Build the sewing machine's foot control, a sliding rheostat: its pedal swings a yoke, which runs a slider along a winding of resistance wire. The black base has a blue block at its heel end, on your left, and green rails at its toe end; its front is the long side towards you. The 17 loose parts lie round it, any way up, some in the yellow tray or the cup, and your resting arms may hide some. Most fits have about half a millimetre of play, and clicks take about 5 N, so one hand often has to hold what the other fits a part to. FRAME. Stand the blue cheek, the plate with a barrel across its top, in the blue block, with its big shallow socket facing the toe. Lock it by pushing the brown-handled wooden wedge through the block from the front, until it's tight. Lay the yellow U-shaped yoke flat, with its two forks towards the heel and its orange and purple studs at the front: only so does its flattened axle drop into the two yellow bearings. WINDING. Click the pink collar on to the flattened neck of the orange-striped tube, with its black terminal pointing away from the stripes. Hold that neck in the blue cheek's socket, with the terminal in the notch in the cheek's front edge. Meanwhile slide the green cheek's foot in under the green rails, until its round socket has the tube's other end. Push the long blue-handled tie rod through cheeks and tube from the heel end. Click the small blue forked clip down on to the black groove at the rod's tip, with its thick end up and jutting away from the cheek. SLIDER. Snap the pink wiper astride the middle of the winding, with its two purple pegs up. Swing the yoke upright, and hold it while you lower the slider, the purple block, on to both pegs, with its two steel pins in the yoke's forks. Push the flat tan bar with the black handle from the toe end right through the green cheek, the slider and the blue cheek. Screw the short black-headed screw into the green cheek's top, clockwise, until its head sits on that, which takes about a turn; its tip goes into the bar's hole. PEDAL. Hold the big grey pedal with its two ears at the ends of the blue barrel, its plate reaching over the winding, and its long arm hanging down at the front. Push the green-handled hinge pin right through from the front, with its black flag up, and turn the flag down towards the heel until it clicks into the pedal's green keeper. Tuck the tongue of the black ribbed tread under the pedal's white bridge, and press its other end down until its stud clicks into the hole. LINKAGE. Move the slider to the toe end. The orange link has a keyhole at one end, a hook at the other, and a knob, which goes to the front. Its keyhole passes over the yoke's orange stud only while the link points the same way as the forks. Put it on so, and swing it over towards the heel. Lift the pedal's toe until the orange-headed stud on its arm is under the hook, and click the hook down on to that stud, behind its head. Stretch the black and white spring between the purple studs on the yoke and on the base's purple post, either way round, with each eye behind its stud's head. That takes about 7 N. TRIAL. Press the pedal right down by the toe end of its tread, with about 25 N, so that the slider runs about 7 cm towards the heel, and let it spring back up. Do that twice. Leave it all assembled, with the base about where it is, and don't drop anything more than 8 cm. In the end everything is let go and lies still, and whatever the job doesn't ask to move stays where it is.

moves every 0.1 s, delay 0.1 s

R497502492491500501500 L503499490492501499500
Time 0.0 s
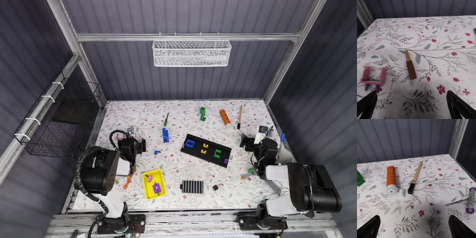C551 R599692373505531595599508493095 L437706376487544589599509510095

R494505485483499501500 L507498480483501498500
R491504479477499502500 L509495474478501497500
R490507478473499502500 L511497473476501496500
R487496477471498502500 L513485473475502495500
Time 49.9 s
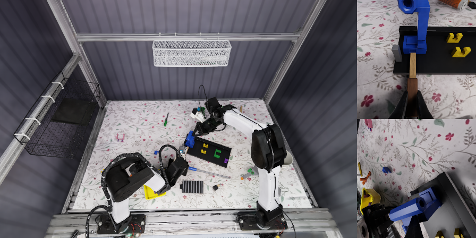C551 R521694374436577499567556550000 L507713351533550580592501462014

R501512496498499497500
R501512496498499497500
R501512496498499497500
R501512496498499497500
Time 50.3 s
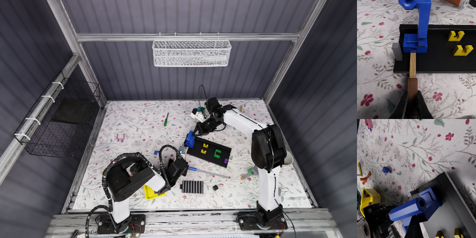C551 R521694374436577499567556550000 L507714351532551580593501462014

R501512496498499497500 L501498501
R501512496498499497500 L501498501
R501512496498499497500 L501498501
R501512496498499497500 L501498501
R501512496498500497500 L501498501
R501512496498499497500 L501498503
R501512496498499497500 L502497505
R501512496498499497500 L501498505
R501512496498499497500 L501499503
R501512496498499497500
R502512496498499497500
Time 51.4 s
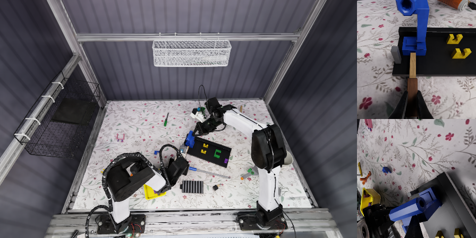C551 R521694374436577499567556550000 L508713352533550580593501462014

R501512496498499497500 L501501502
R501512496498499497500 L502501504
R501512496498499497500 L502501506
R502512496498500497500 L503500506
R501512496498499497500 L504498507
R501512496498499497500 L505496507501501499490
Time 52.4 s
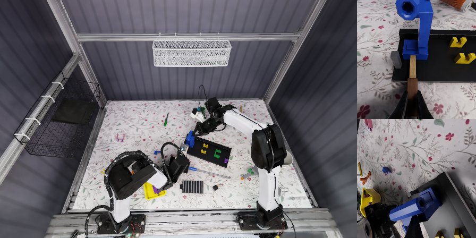C551 R521694374436577499567556550000 L509714355532551580593501463014

R501512496498500497500 L502499500
R501512496498499497500 L502499500
R501512496498499497500 L502499500
R501512496498499497500 L502499500
R501512496498499497500 L502499500
R501512496498499497500 L502499500
R501512496498499497500 L502499500
R501512496498499497500 L502499500
R501512496498499497500 L502499499
R501512496498499497500 L502499499
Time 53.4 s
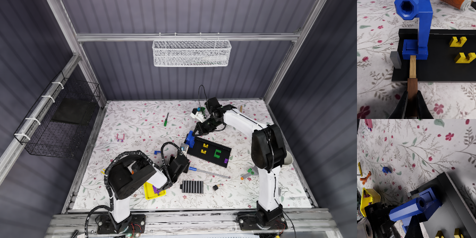C551 R521694374436577499567556550000 L509714355532551580593501462014

R501512496498499497500 L502499499
R501512496498499497500 L502499500
R501512496498499497500 L501498500
R502512496498499497500 L503498505500501499508
R501512496498499497500 L505498510
R501512496498499497500 L507497514
R501512496498499497500 L507498515
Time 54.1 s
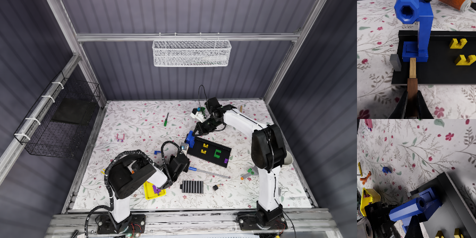C551 R521694374436577499567556550000 L509713356532551580592501462014

R501512496498499497500 L508497515501500499500
R501512496498499497500 L508496516
R502512496498500497500 L507496512
R501512496498499497500 L506497512503500498500
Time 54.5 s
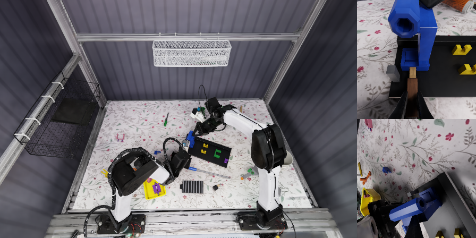C551 R521694374436577499567556550000 L511714360532551580592501462014

R501512496498499497500 L506499511503500498500
R501512496498499497500 L506499512503500498500
R501512496499499497500 L506499514502500499500
R501512496499499497500 L507498516500500499500
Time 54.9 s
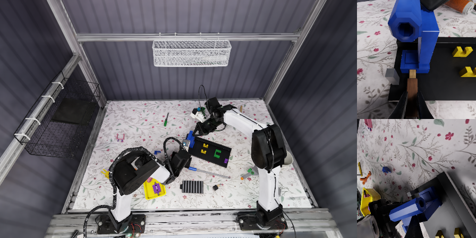C551 R521694374436577499567556549000 L511714361532551580593501462014

R501512497499499497500 L507498516
R501512496499499497500 L506498515
R500512496499499497500 L505499512
R500512496499499497500 L504498507
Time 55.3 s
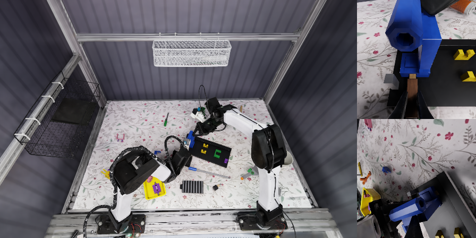C551 R521694374436577499567556549000 L512713363532551580593501462014

R500512496499499497500 L504497504502501499500
R500512496499499497500 L504497504
R500512496499499497500 L504498504
R500512496499499497500 L504498504
R500512496499499497500 L504498504
R500512496499499497500 L504498504
R500512496499499497500 L504498504
R500512496499499497500 L504498504
R500512496499499497500 L504498504
R500512496499499497500 L504498504
R500512496499499497500 L504498504
R500512496499499497500 L504498504
R500512496499499497500 L504498504
R500512496499499497500 L504498504
R500512496499499497500 L504499507504501497500
R500512496499499497500 L503500509506501496500
R500512496499499497500 L503500510504501497500
R500512496499499497500 L504500511501501498500
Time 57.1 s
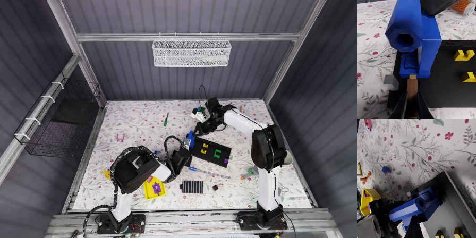C551 R521694374436577499567556549000 L512714363532550580593501462014

R500512496499499497500 L503500510
R500512496499499497500 L503500510
R500512496499499497500 L504499507
R500512496499499497500 L503498504
R500512496499499497500 L503498504
R500512496499499497500 L503498504
R500512496499499497500 L503498504
R500512496499499497500 L503498504
R500512496499499497500 L503498504
R500512496499499497500 L503498504
R500512496499499497500 L503498504
R500512496499499497500 L503498504
R500512496499499497500 L503498504
R500512496499499497500 L503498504
R500512496499499497500 L503498504
R500512496499499497500 L503498504
R500512496499499497500 L503498504
R500512496499499497500 L503498504
R500512496499499497500 L503499507504501498500
R500512496499499497500 L504499509507502496500
R500512496499499497500 L504499511505501497500
R500512496499499497500 L504500512502501498500
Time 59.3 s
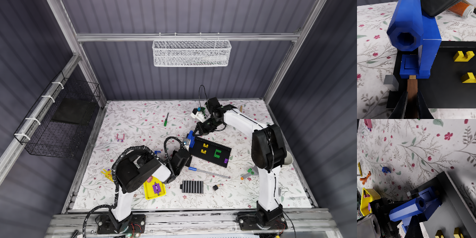C551 R521694374436577499567556549000 L512714363533548581593501462014

R499512495498499497500 L504500511
R499512495498499497500 L503500510
R500512495498499497500 L503499507
R499512495498499497500 L503499503
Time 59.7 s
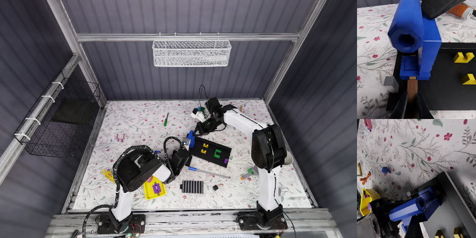C551 R521694374436577499567556549000 L512713364534547582592501462014

R499512495498499497500 L502499502
R499512495498499497500 L502499502
R499512495498499497500 L502499502
R499512495498499497500 L502499502
R499512495498499497500 L502499502
R499512495498499497500 L502499502
R499512495498499497500 L502499502
R499512495498499497500 L502499502
R499512495498499497500 L502499502
R499512495498499497500 L502499502
R499512495498499497500 L502499502
R499512495498499497500 L502499502
R500512495498499497500 L502499502
R499512495498499497500 L502499502
R499512495498499497500 L503499505504501498500
R499512495498499497500 L503498508508501496500
R499512495498499497500 L503499509505501497500
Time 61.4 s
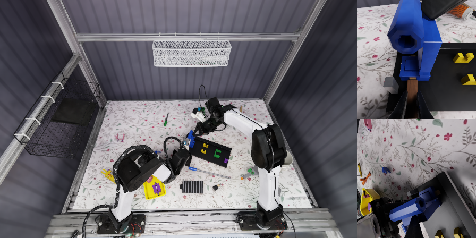C551 R521694374436577499567556549000 L513713364534546582592501462014

R499512494498499497500 L503500509502501499500
R498512493498498497500 L502501507
R498512493498498497500 L502501506
R498512493498498497500 L501500503
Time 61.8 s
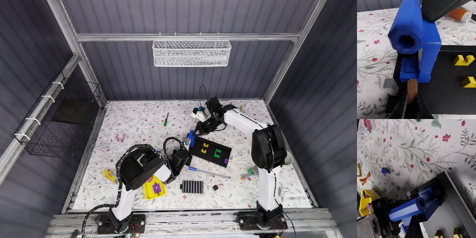C551 R521694375436577500567555549000 L513713365534544583592500461014

R498512493498498497500 L501499500
R498512493498499497500 L500499498
R498512493498498497500 L500499498
R498512493498498497500 L500499498
R498512493498498497500 L500499498
R498512493498498497500 L500500498
R498512493498498497500 L500499498
R498512493498498497500 L500499498
R498512493498498497500
R498512493498498497500
R498512493498498497500
R498512493498499497500
R498512493498498497500
R498512493498498497500
R498512493498498497500
R499499491496499498500 L498500499500499501514
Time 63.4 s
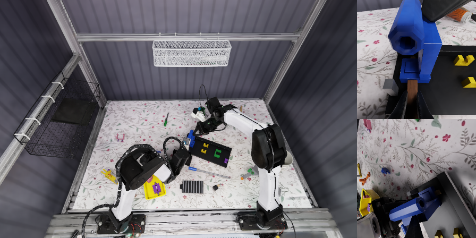C551 R521694375436577500567555549000 L513713365535544583592500461014

R499485489495499498500 L497499499500499501509
R499473490493503499500 L489497488499497502500
R499460493493508500500 L482496476497496503500
R500456495493513502500 L471498468493493504500
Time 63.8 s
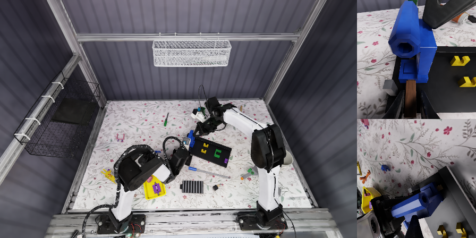C551 R522693373439579496569556545000 L513712364536544582591500460023

R500456494493517503500 L464501468490489504500
R500459493494515503500 L463505476489487504500
R500456492495515504500 L457509479487484504500
R501456490495516504500 L452511479484482505500
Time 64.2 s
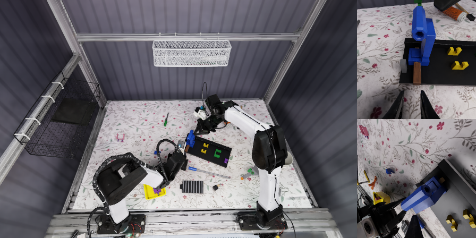C551 R522688372439579497576559529000 L506707355533549581593498464023

R502459491495515504500 L452512479484482505500
R503459489495515504500 L450509479484480504500
R503460489494516504500 L447509477483479505500
R503463489494515503500 L448511479484480505500
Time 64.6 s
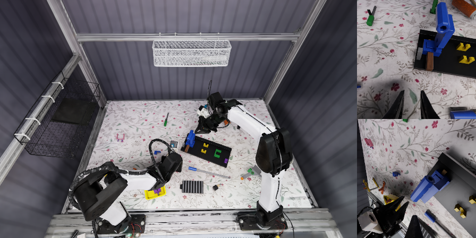C551 R523682370439579500578561512000 L497704349524558577597492475023

R503462488494516504500 L446508478484478505500
R503461487493517504500 L445507477484478505500
R503463488495514504500 L452506480486480505500
R503461488494515504500 L453500481487479504521
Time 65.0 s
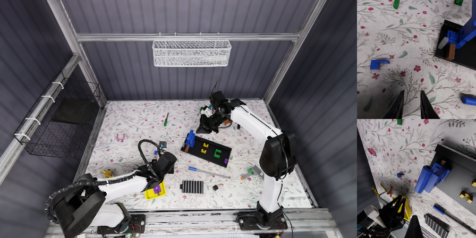C551 R524678367439579502579561494000 L484703343513569572599490492023

R504461488493517504500 L453497481486478503521
R503464489495514504500 L460496485489481503512
R504461488495515505500 L459494483489480502500
R504459487494517505500 L458496479486480502500
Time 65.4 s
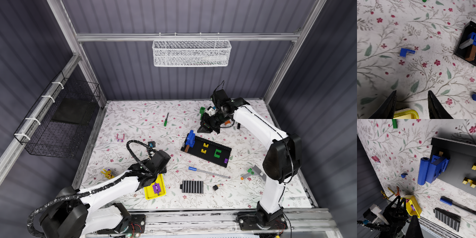C551 R525673365439579504576560476000 L474700339502576565599488510044

R503463488496514505500 L464497483488483502500
R504462487495515505500 L463495481488482501500
R505462486493517505500 L461495478486481501500
R504466488495513504500 L467496482489484501500
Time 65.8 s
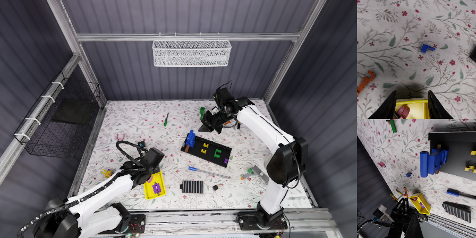C551 R526668363438578507570559460000 L464697335494582557596488526044

R504463487495515505500 L466494480488483501500
R504460486494517506500 L463494477486481500500
R505454486495517507500 L456491476485478500500
R505451486497516507500 L455488475485477499500
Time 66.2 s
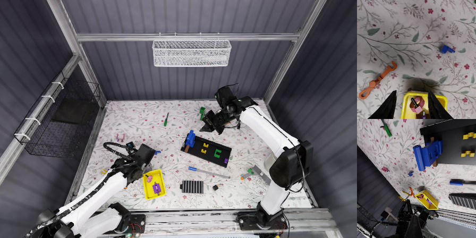C551 R527664360439578508562554443000 L454694330488587548589489544044

R503458489500511506500 L456491473484477499500
R502465493503507505500 L457493472484478498500
R501471494504503504500 L460498474484479498500
R501473495505502504500 L465501476486482498500
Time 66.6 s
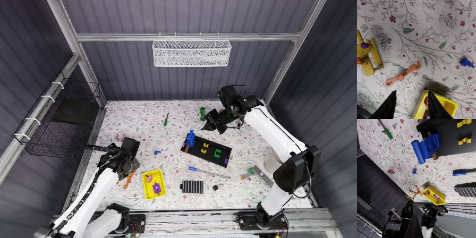C551 R528660358438578511554552434000 L440690325482592535575490566044

R501473495506501504500 L474503481488487499500
R501473496506500504500 L479505484489490499500
R500475496506500503500 L483506487491492500500
R500482498505500503500 L484506489492492500500
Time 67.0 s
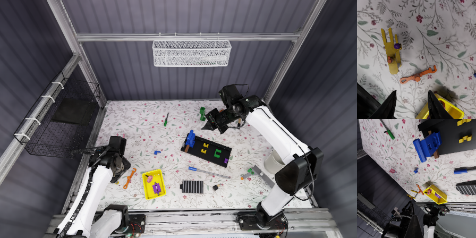C551 R528656358437576513552554434000 L432690321481595524563493578044

R499493499 L487506490493494501500
R500502500 L488507490492494501500
R499505501 L489507490492495501500
R499505502 L488508490492495501500
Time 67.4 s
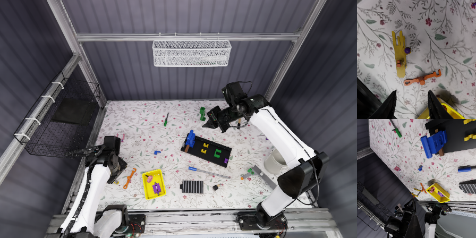C551 R528652357435575516551558436000 L429691320481596521557494582044

R499505501 L488508489493495501500
R499505501 L491507490493496501500
R500505501 L494507491493497502500
R500502501 L496507491493498502500
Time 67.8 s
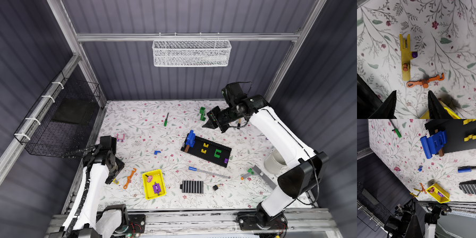C551 R528653357435575516551558436000 L426692319480596519554494584044

L496507491493498502500
L496506491494498502500
L496506491494498502500
L496505492494498502500
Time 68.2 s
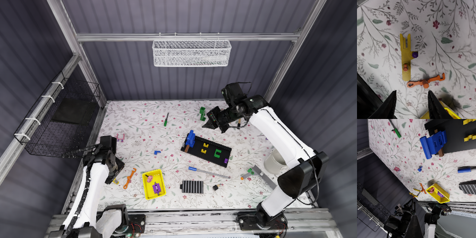C551 R528653357435575516551558436000 L426692319481596518554495584044

L496504493495498502500
L496503495497499502500
L497501497
L498500498
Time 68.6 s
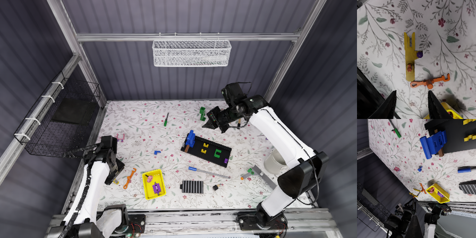C551 R528653357435575516551558436000 L425693318479597513553500585044

hold
hold
hold
hold
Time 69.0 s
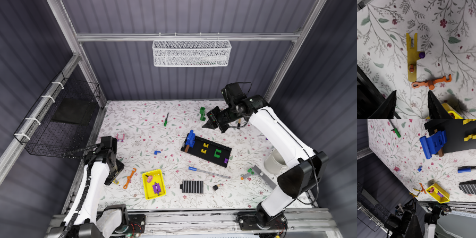C551 R528653357435575516551557436000 L425693317478597513553500585044

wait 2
L498508505501500499500
L496515508502500499500
L495519511503501500500
L497516515505503500500
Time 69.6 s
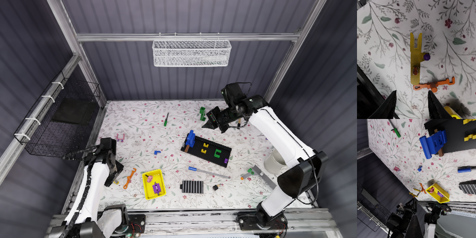C551 R528653357435575515551557436000 L424696316478597512551501586044

L498512514504503500500
L498509511503503499500
L499509508
L500509506501502499500
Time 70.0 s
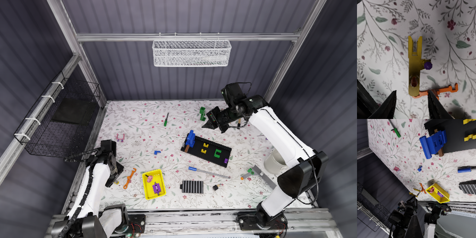C551 R528653357435575515551557436000 L423700318478597513551500586044

L502509505
L502509504500502498500
L501507504
L501504505
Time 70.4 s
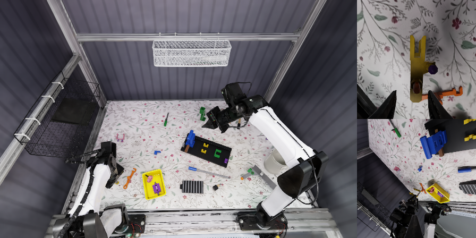C551 R528653357435575516551557436000 L422703317478597512550501586044

L502502506501503499500
L503501506501503499500
L503501506501503498500
L503501505501503498500
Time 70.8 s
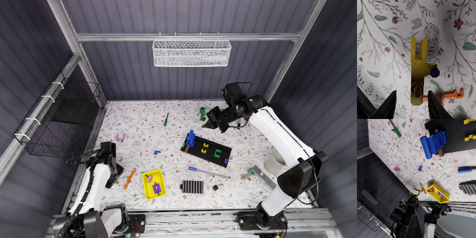C551 R528653357435575516551558436000 L422704317478597511550501587044

L503500504
L502500503
hold
hold
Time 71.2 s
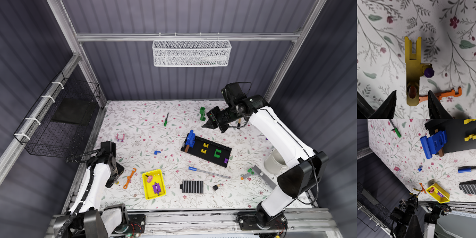C551 R528653357435575516551558436000 L422704318479597513552500585044

hold
hold
R492508501500500499524 L500499500500499501460
R484515503500500499524 L500499500500499501460
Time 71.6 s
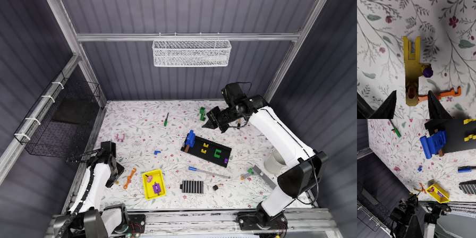C551 R528653357435575515551557436004 L423704319480597513552500585033

R485515503500500499517 L501485497499498501477
R491513504 L502470494498497501485
R498510504499503499500 L501467495499497501485
R501507504500503499500 L510467504506500503485
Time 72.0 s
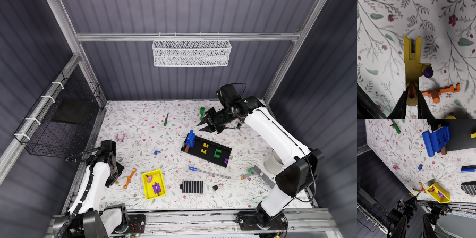C551 R524655357435574514552558437024 L423700318480597512552500585015

R501508503500503499500 L519472509511502505490
R501508502 L521476511512503506490
R501506501 L522475516516502506490
R501500501 L523475519518502506490
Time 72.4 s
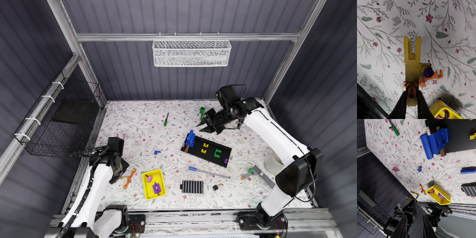C551 R524657358436575515552557436024 L431694321479595522559494581016

R500498500 L522477519518502505490
R500498499 L524475522520502504490
R500498498 L526474525521503503490
R500498498 L525474525521503503490
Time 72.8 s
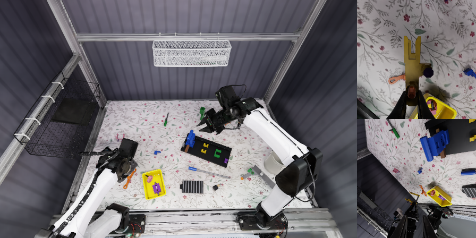C551 R524657359436575516551557435024 L440690325479591535567487573016

R500497498 L528472526522504501490
R500497498 L529470527523504500490
R501497498 L529470526523504499490
R501497498 L531469527523504497490
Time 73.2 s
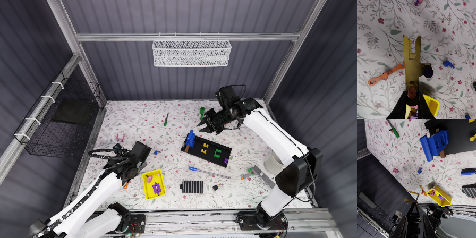C551 R524657358436575516551557435024 L451687329483584551575478562016

R500498499 L533468528523504496490
L533469526522505496490
L536468527523505494490
L537466527523505493490
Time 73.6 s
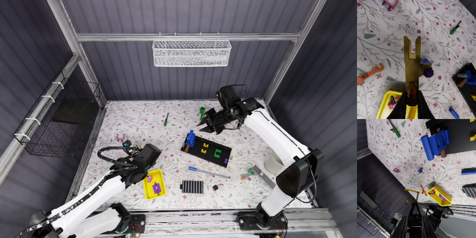C551 R524657358436575516551557436024 L462682334491576564580468550016

L536468525522505493490
L537468525522506492490
L538466524522507491490
L536469522521507492490
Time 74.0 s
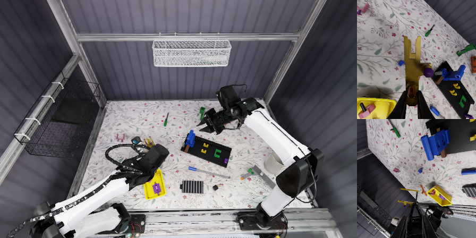C551 R524657358436575516551557436024 L474676340502565576582455536016

L537471521520507491490
L539470521520508490490
L535470519519507490490
L538468519520508488490
